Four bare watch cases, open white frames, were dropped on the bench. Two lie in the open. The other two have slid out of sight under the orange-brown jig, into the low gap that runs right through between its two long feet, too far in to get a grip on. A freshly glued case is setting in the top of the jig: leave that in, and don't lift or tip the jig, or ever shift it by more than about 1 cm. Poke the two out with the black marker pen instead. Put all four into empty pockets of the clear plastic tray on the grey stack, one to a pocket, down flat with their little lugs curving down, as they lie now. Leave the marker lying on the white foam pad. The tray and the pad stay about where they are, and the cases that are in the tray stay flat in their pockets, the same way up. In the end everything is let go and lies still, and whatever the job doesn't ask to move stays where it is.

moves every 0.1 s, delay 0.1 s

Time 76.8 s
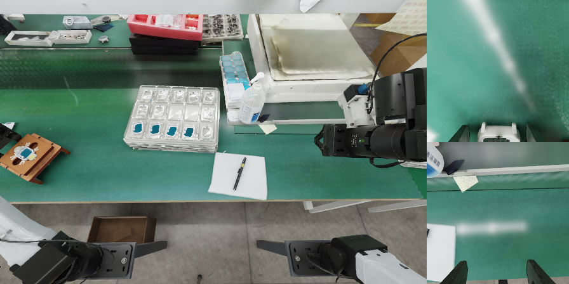C562 R571599299503586552600497499058 L335637311508599492544504590053

L504497499
L504497499
L503497499
L504497499
L504498499498499499478
L505499499498500498478
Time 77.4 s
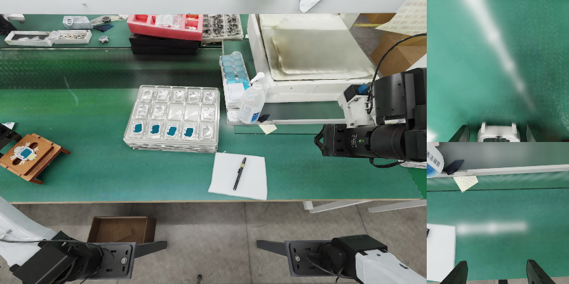C562 R571599299503586552600497499058 L335637312509599492544503590042

L503499499498500499489
L502499500498500499495
L487489505500500507495
L471479511502501514500
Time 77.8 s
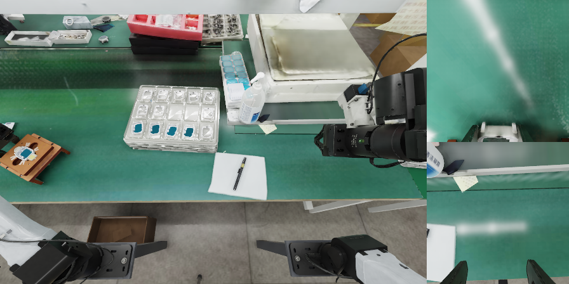C562 R571599299503586552600497499058 L335637312510599492544503590036

L475460534507504523506
L486446554511507528500
L510439564512509526500
L530427571513509524500
